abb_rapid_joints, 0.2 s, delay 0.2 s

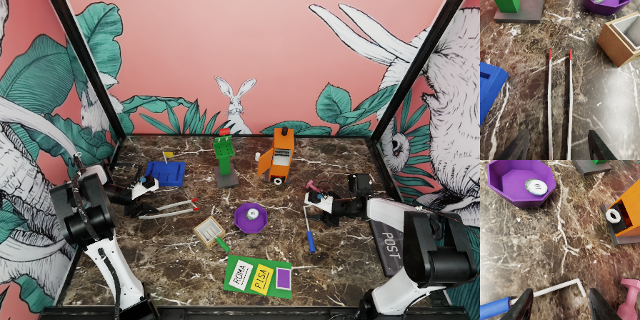R joints -2 94 45 -16 -42 -72, 331 -196 70, 33 66 -68, 94 -25 22, 57. L joints 28 120 81 -65 46 107, 352 351 70, 17 -71 -68, -97 -26 3, 59. Camera -129 65 887, 64 -1 -77, 0 -100 2
T_ROB_R: MoveAbsJ [-1.7,93.5,44.9,-16.0,-41.9,-72.3], vmax, fine, tool0;
T_ROB_R: g_MoveTo 56.5;
T_ROB_L: MoveAbsJ [28.1,119.8,81.4,-65.3,45.5,107.1], vmax, fine, tool0;
T_ROB_L: g_MoveTo 58.6;

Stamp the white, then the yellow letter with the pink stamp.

T_ROB_R: MoveAbsJ [-11.7,99.3,44.6,2.9,-51.5,-52.9], vmax, fine, tool0;
T_ROB_R: g_MoveTo 56.2;
T_ROB_L: g_MoveTo 59.9;
